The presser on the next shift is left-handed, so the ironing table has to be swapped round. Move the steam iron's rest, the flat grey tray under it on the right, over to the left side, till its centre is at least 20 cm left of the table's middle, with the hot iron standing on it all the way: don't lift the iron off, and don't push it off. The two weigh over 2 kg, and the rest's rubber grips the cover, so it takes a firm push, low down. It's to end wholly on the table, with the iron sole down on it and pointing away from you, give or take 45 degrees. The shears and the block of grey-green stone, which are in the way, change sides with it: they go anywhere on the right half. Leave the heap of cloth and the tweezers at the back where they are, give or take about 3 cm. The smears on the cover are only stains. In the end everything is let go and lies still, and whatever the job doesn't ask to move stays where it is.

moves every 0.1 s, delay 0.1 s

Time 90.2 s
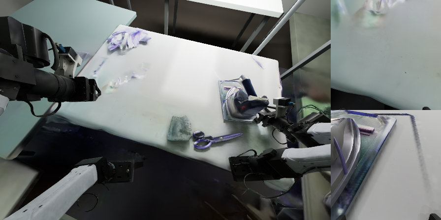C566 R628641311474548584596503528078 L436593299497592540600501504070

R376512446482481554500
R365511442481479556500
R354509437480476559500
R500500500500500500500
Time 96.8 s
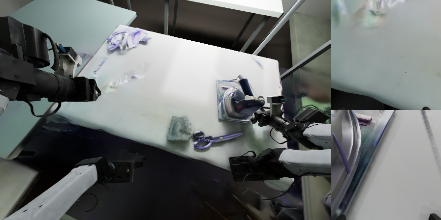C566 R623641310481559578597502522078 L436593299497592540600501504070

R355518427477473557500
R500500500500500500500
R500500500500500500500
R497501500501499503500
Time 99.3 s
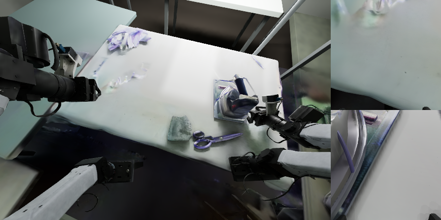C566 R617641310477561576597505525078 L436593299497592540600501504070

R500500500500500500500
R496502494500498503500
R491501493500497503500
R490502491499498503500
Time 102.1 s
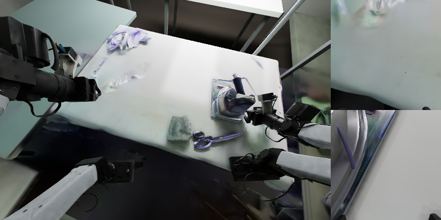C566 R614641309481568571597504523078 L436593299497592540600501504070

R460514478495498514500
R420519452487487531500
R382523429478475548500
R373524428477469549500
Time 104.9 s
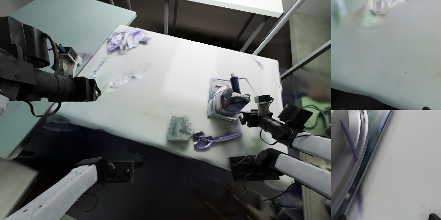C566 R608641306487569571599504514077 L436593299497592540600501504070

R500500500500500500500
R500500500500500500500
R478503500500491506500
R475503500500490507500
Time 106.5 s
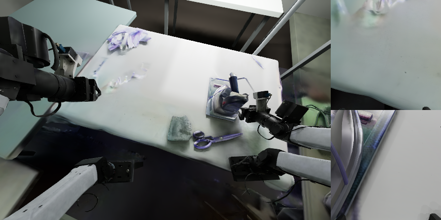C566 R609641312487566574599504514078 L436593299497592540600501504070

R386521436480462539500
R380519437480459539500
R500500500500500500500
R500500500500500500500
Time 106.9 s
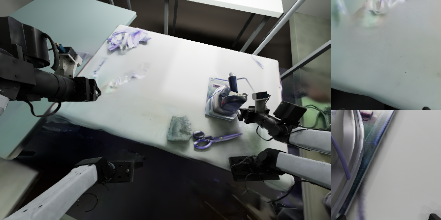C566 R606641311488567573599503514077 L436593299497592540600501504070

R504502500
R500502498500498502500
R499502497
R485507491497498505500
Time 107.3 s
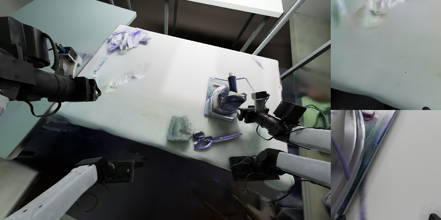C566 R607641311486567573599504516078 L436593299497592540600501504070

R472512485495496508500
R439517465488483521500
R405523445482469533500
R396519448482465534500
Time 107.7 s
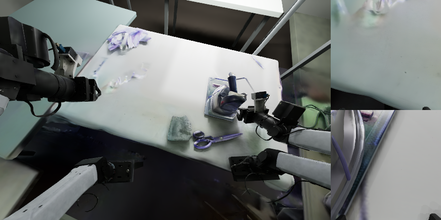C566 R607641311488567573599503513078 L436593299497592540600501504070

R387517450483462534500
R397511465488467528500
R500500500500500500500
R500500500500500500500
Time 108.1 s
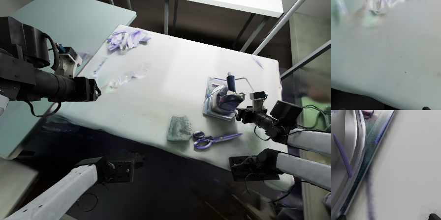C566 R606641310490568573599503511078 L436593299497592540600501504070

R492501497
R494501496
R482506490499496505500
R469510485497493509500
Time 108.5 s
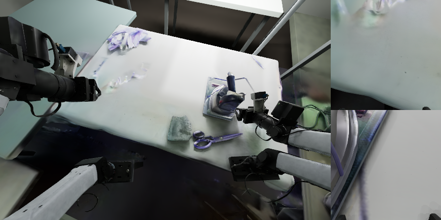C566 R606642310490568572599502512078 L436593299497592540600501504070

R436516466491480522500
R406522448483468534500
R398518451484464534500
R389515453485460533500
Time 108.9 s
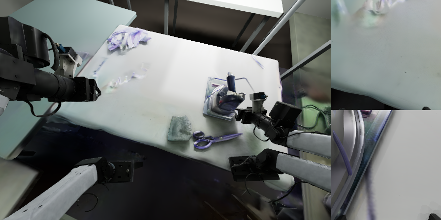C566 R604642310490567573599503510077 L436593299497592540600501504070

R500500500500500500500
R500500500
R486501500500495502500
R492501499
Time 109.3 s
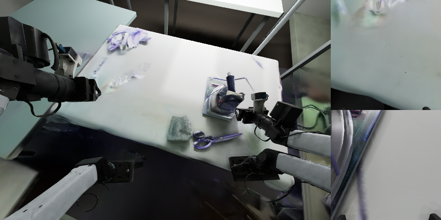C566 R606641310493568573600502508078 L436593299497592540600501504070

R495501499
R482506494498494505500
R469510489496489509500
R437516470490476521500
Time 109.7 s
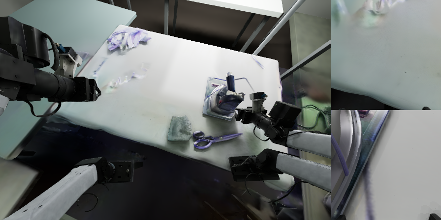C566 R605642310491568573599502510078 L436593299497592540600501504070

R406521451483464533500
R396518453484461533500
R388513456485459533500
R398510469489465526500
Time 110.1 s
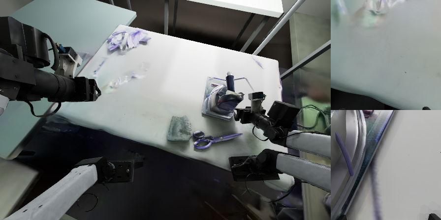C566 R601641310488568573599504513077 L436593299497592540600501504070

R500500500500500500500
R500500500500500500500
R488502496500497501500
R492502494
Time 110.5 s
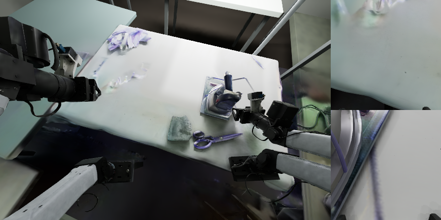C566 R602642310489568572599502513078 L436593299497592540600501504070

R484506489498498504500
R473509486497496508500
R440512471492481519500
R407516457486465530500
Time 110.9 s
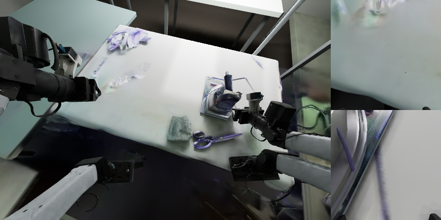C566 R601642309493568573600502508078 L436593299497592540600501504070

R397512460487460531500
R389506465489456531500
R500500500500500500500
R500500500500500500500
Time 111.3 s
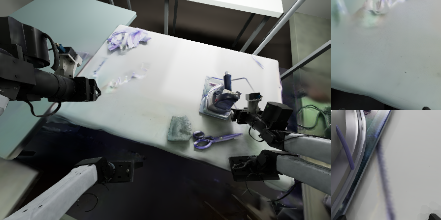C566 R600642309494568573600502507078 L436593299497592540600501504070

R499502499
R500502499
R501502499
R506499497502501499500
R512496495504502499500
R512497502504501499500
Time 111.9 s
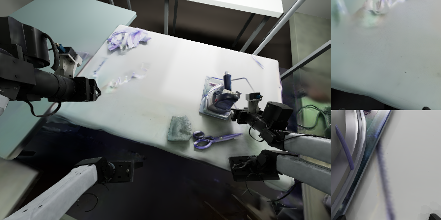C566 R601642309493568573600502507078 L436593299497592540600501504070

R511497510503501499500
R504498518503499499500
R502496521504500499500
R498500512
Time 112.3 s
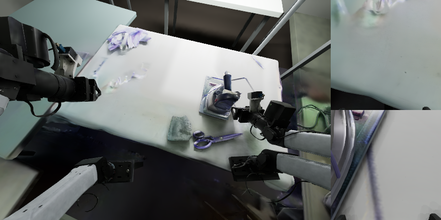C566 R603642312494567574600502507078 L436593299497592540600501504070

R494502505
R483505494499496503500
R474509486497491506500
R441513471492476517500
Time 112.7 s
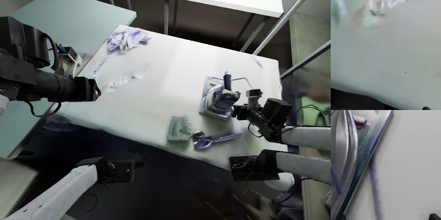C566 R602641315494565576600502507078 L436593299497592540600501504070

R407516457487461528500
R397513460487458528500
R387508464489455529500
R500500500500500500500
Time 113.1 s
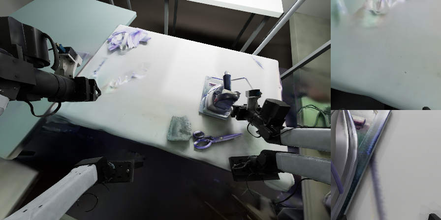C566 R601641314496565576600502504077 L436593299497592540600501504070

R500500500500500500500
R483503500500492503500
R482503500500491503500
R495502498500496502500
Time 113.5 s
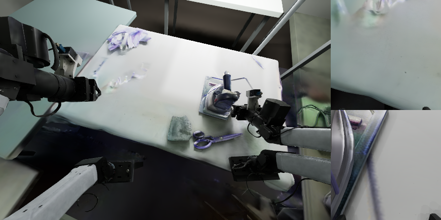C566 R601641315495565576600502505078 L436593299497592540600501504070

R484506494499490505500
R470509491498483508500
R436512475493469518500
R403515459488455528500
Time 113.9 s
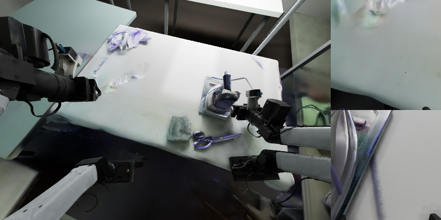C566 R601641315494564577600502506078 L436593299497592540600501504070

R393512460487453529500
R383507463489451529500
R500500500500500500500
R500500500500500500500
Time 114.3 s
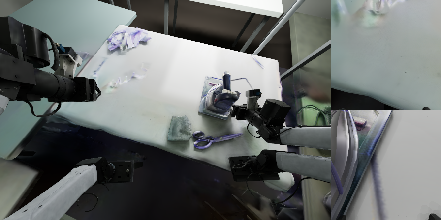C566 R600641315493564576600502507077 L436593299497592540600501504070

R503503501
R505503499
R510504498
R495507494499495504500
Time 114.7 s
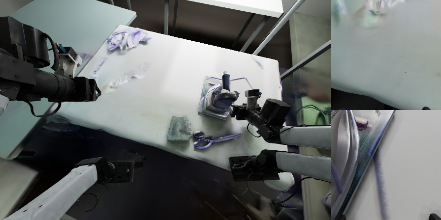C566 R601641315491564577600502509078 L436593299497592540600501504070

R479510489498492506500
R444513475493477516500
R413516461488463525500
R404513463488461525500
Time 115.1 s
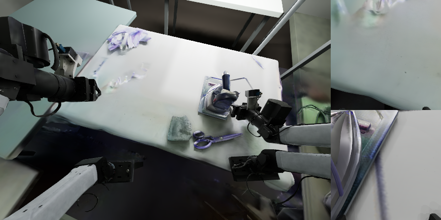C566 R600641316489562578599503511078 L436593299497592540600501504070

R394508466489459526500
R500500500500500500500
R500500500500500500500
R485502500500493503500
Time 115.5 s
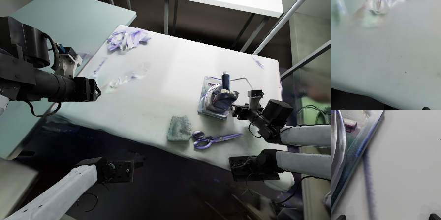C566 R602641316493562578600502507078 L436593299497592540600501504070

R491501499500495502500
R498501498
R483505494499495504500
R471508490498492507500
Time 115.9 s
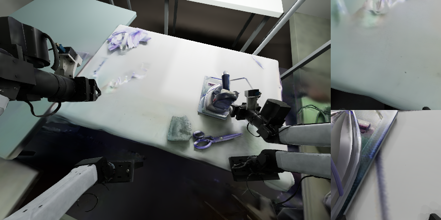C566 R600641316490562578599502512078 L436593299497592540600501504070

R438511475493477516500
R405513461488460526500
R394510464488456526500
R383506467489452527500
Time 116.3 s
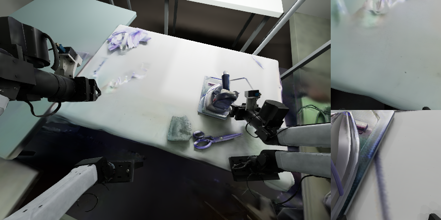C566 R600641316493561579600502508077 L436593299497592540600501504070

R500500500500500500500
R500500500500500500500
R506502498
R505502498
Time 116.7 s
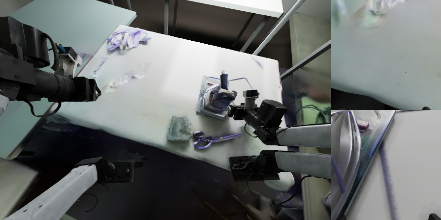C566 R598641316491561579600502509078 L436593299497592540600501504070

R489504495499494503500
R475507492497490505500
R442510478493475515500
R410512464488460524500
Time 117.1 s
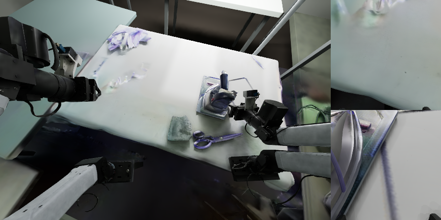C566 R598641316490561579599503511078 L436593299497592540600501504070

R399509466489457524500
R388505469490455525500
R500500500500500500500
R500500500500500500500
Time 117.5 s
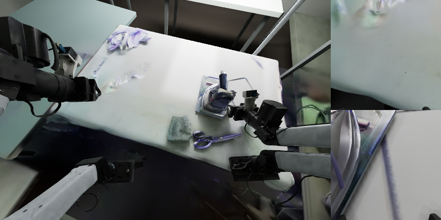C566 R598641315491561579599502510078 L436593299497592540600501504070

hold
R503500499
R502500499
R489503496499498502500
R477506493497495505500
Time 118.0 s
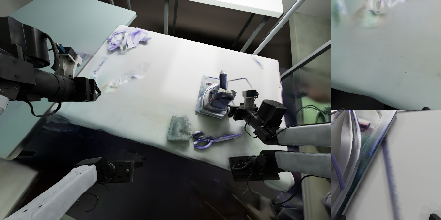C566 R597641316490561578599502511078 L436593299497592540600501504070

R444508481493479514500
R411510469489462523500
R399506472490458524500
R388503475491455525500
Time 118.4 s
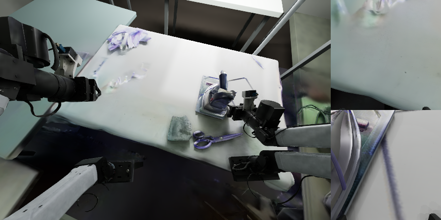C566 R596641315493561579600502508077 L436593299497592540600501504070

R395501485494461521500
R500500500500500500500
R500500500500500500500
R497501492499496502500
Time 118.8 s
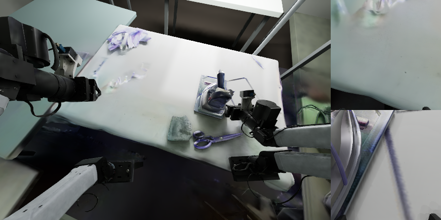C566 R594641315494561579600501507078 L436593299497592540600501504070

R497501492499496502500
R497501492499497501500
R497501494
R498501495
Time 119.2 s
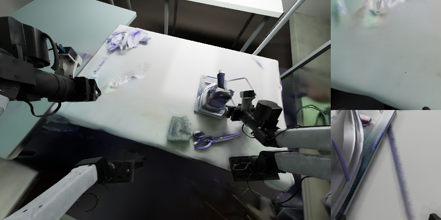C566 R594641314492562578600502509078 L436593299497592540600501504070

R498500495
R499501495
R498501496
R499500498
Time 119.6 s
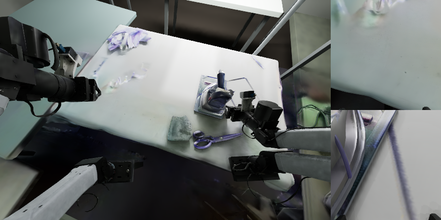C566 R594641314491562578600503510078 L436593299497592540600501504070

R499500498
hold
hold
hold
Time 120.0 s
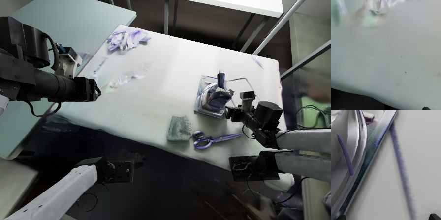C566 R594641313490562578599503510078 L436593299497592540600501504070

hold
R484502498499493504500
R469503495499487507500
R431503479494469518500
R392503462490449528500
R380498463490446529500
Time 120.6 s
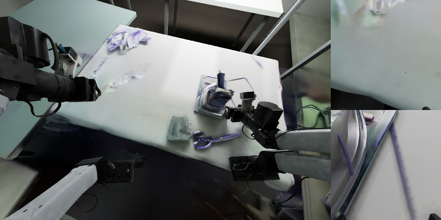C566 R593641313490562578599503510077 L436593299497592540600501504070

R369493465491443530500
R383493477493454525500
R500500500500500500500
R500500500500500500500
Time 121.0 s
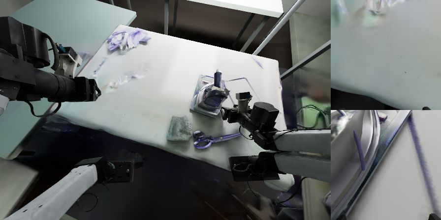C566 R591641312487561578599504513078 L436593299497592540600501504070

R480501496499494503500
R485501497499496503500
R500499493501510500500
R505495489501520497500
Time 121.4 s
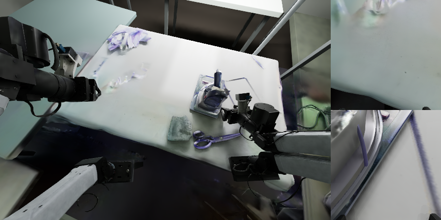C566 R587641311485561578599504516078 L436593299497592540600501504070

R506496490501518497500
R508498495500514499500
R508499500501509500500
R507498501501507500500
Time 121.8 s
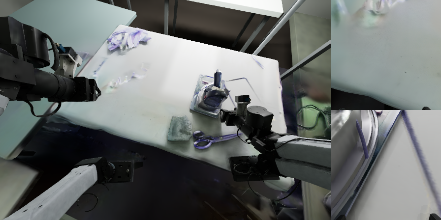C566 R587641308493562578600502507078 L436593299497592540600501504070

R507496503502506499500
R507495504503506499500
R505495504503505499500
R503495504503503499500
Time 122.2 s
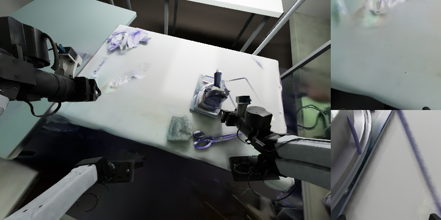C566 R588641307497563578600502503078 L436593299497592540600501504070

R502495504503502500500
R501496504
R499496503
R499497503
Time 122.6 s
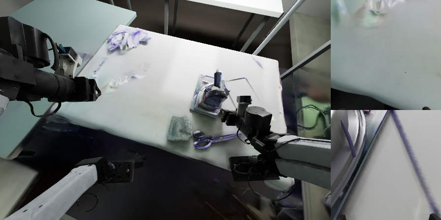C566 R589641308499562579600501500078 L436593299497592540600501504070

R499498502
R499499502
hold
hold
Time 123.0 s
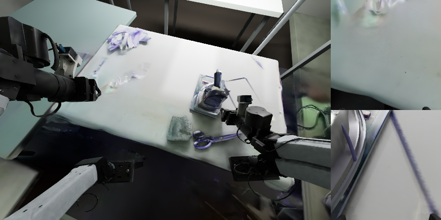C566 R589640308499561579600501500078 L436593299497592540600501504070

R504498500499499499500
R504498500
R502499499
R500503498
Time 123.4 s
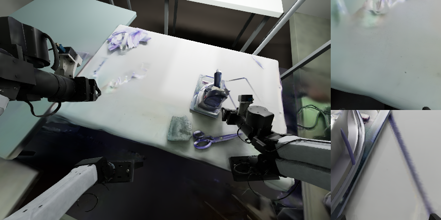C566 R589639309499560580600502500078 L436593299497592540600501504070

R500504497498499498500
R500504498
R500504498
R501503498
hold
